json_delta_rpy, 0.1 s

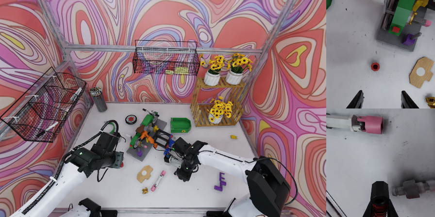R 174 -94 53, -10 19 -98, 87 -45 -18, 15. L 220 222 151, 45 -9 -89, -17 -99 2, 46. Camera -90 15 818, 70 -1 -72, 0 -100 2

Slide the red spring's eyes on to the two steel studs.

{"right": {"position": {"x": 5.5, "y": -1.8, "z": 1.9}, "rotation": {"roll": 3.1, "pitch": 0.9, "yaw": -1.9}, "grip": 0.00}, "left": {"grip": 0.51}}
